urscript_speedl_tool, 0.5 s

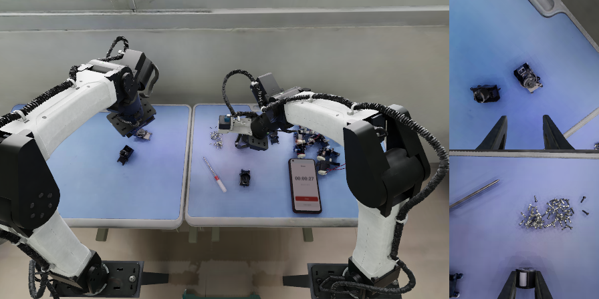R 44 682 363, -51 86 1, 0 -1 100, 19. L -244 612 377, -18 97 18, 72 0 70, 37. Camera 703, 0 89 45, 100 0 0

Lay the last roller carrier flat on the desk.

speedl(in_tool([-0.019, -0.011, -0.021, -0.01, -0.69, 0.00]), a=5) # right
rq_move(242) # right
speedl(in_tool([0.000, 0.000, 0.000, 0.00, 0.00, 0.00]), a=5) # left
rq_move(154) # left
